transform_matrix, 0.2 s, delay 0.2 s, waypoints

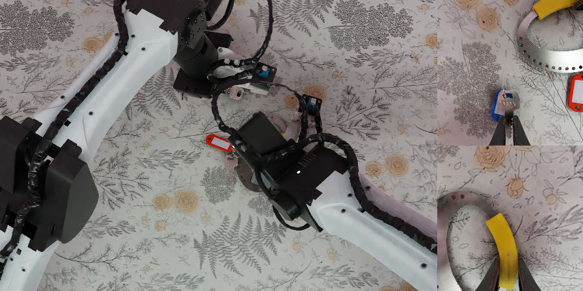R 289 -117 14, 32 -11 -94, -30 -95 1, 19. L 417 -13 34, -10 -37 -92, -94 35 -3, 7. Camera 158 1 753, 21 -1 -98, -1 -100 1
right matrix: 0.899 -0.304 0.316 0.289 -0.285 -0.953 -0.106 -0.117 0.333 0.005 -0.943 0.014; gripper: 0.019
left matrix: -0.332 -0.938 -0.104 0.417 -0.862 0.346 -0.371 -0.013 0.383 -0.033 -0.923 0.034; gripper: 0.007

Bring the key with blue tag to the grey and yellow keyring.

right matrix: 0.899 -0.305 0.316 0.289 -0.282 -0.952 -0.116 -0.117 0.336 0.015 -0.942 0.014; gripper: 0.014
left matrix: -0.454 -0.877 -0.156 0.407 -0.789 0.477 -0.388 -0.018 0.414 -0.053 -0.909 0.029; gripper: 0.003
